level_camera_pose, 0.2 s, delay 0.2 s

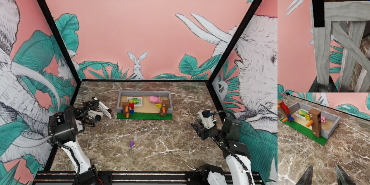R 320 692 349, -45 51 74, 86 0 52, 42. L -265 742 531, 68 -1 73, 0 100 1, 15. Camera 884, 0 77 64, 100 -1 0
R580673337455551574586500552042 L434686383568499573500600501015

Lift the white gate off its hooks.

R580673337455551574586500552043 L434688382568499573501600500000
